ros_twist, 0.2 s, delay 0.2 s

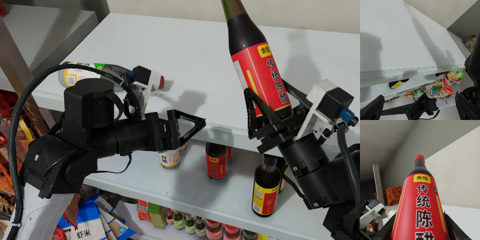R 163 -78 511, 73 47 50, 62 -76 -21, 60. L 165 62 425, 54 -77 -33, -50 -61 61, 91. Camera -251 -21 867, 69 15 -71, 11 -99 -11

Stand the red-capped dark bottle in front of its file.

right_twist: {linear: {x: 0.008, y: 0.073, z: -0.051}, angular: {x: 0.07, y: 0.04, z: -0.07}}
right_gripper: {position: 0.019}
left_twist: {linear: {x: 0.013, y: 0.008, z: 0.090}, angular: {x: -0.11, y: 0.12, z: -0.17}}
left_gripper: {position: 0.092}
